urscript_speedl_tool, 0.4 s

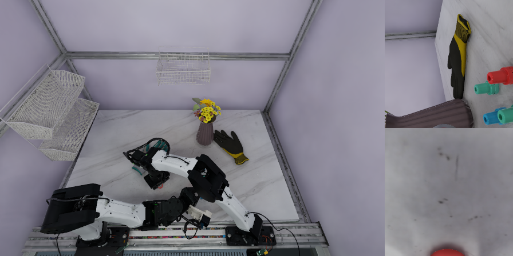R -151 839 343, 0 100 -1, 76 1 65, 39. L 41 732 273, 72 27 64, -21 96 -17, 17. Camera 866, 1 77 64, 100 -1 0

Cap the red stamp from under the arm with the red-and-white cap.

speedl(in_tool([0.000, -0.001, 0.010, 0.00, 0.00, 0.00]), a=5) # right
rq_move(152) # right
speedl(in_tool([0.000, 0.000, 0.000, 0.00, 0.00, 0.00]), a=5) # left
rq_move(255) # left
